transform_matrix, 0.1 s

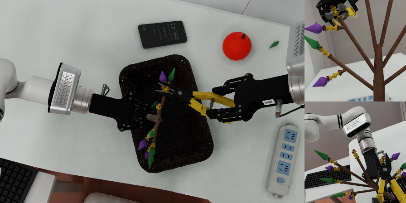R 326 -78 374, -20 73 -65, 93 -7 -36, 46. L 300 42 221, 3 -98 -18, -98 0 -20, 15. Camera 145 -1 1005, 24 6 -97, 24 -97 0
right matrix: 0.313 0.929 -0.196 0.326 0.675 -0.072 0.734 -0.078 0.668 -0.362 -0.650 0.374; gripper: 0.046
left matrix: -0.198 -0.980 0.033 0.300 -0.179 0.003 -0.984 0.042 0.964 -0.201 -0.176 0.221; gripper: 0.015

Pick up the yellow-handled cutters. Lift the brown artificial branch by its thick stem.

right matrix: 0.345 0.919 -0.189 0.322 0.677 -0.104 0.728 -0.101 0.650 -0.379 -0.659 0.374
left matrix: -0.198 -0.980 0.035 0.300 -0.179 0.001 -0.984 0.042 0.964 -0.201 -0.176 0.221; gripper: 0.000
